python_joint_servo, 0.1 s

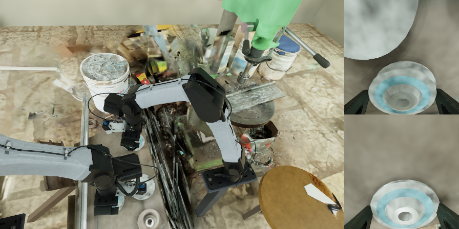R joints 54 124 89 -53 -1 -15, 236 -67 14, 1 3 -100, 94 -34 0, 87. L joints -86 114 76 -51 0 16, 23 40 23, 0 -2 -100, -98 21 0, 92. Camera -229 -3 739, 59 -27 -76, -28 -95 13
right.servo_j([0.950, 2.161, 1.546, -0.930, -0.009, -0.270])
right.gripper.move(0.087)
left.servo_j([-1.510, 1.994, 1.325, -0.889, 0.002, 0.273])
left.gripper.move(0.092)

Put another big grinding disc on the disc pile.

right.gripper.move(0.078)
left.servo_j([-1.510, 1.982, 1.347, -0.917, 0.002, 0.272])
